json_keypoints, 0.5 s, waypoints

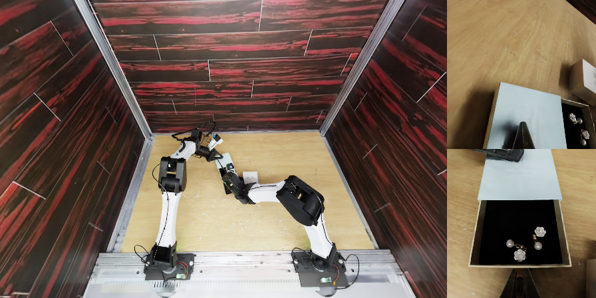R 378 42 19, 73 21 -65, 28 -96 1, 9. L 515 91 50, 7 -83 -55, -85 -33 40, 0. Camera -112 61 892, 63 1 -78, -1 -100 -3
{"right": {"points": [290.8, 16.4, 97.6, 373.8, 55.9, 19.1, 382.2, 27.6, 19.3]}, "left": {"points": [506.8, 191.1, 115.7, 506.3, 88.0, 53.6, 523.4, 94.6, 45.5]}}

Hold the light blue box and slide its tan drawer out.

{"right": {"points": [291.8, 16.1, 99.5, 371.6, 66.9, 21.0, 386.8, 15.6, 21.5]}}
